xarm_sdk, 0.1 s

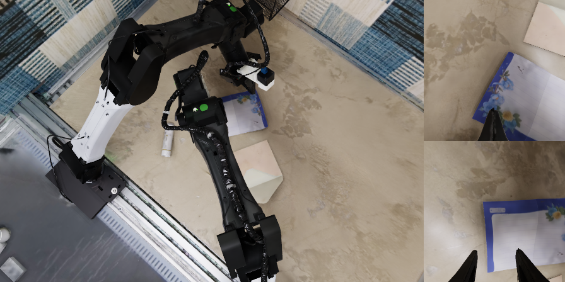R 322 154 58, 34 14 -93, 77 -61 19, 45. L 454 109 52, -9 -66 -75, -99 12 1, 0. Camera 142 -2 771, 17 14 -98, 64 -77 1
right.set_servo_cartesian([322.1, 153.5, 58.0, 168.5, -18.0, 55.4])
right.set_gripper_position(412)
left.set_servo_cartesian([454.4, 109.2, 51.5, 178.9, -41.4, -96.1])
left.set_gripper_position(0)

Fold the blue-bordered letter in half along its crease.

right.set_servo_cartesian([323.0, 153.4, 49.7, 168.2, -18.2, 55.4])
right.set_gripper_position(402)
left.set_servo_cartesian([454.8, 110.2, 44.8, 179.2, -41.1, -96.3])
